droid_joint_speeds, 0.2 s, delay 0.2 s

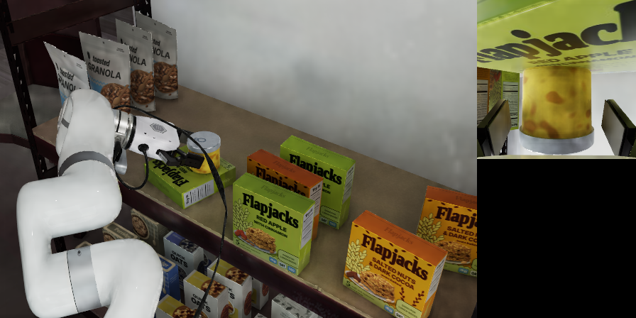R joints 56 31 -114 -64 92 -82, 534 351 86, 69 -58 -42, 64 77 0, 88. Camera -213 -326 744, 66 50 -56, 60 -80 0

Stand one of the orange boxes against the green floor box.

[0.10, 0.05, -0.13, 0.01, 0.12, -0.03, 0.00]
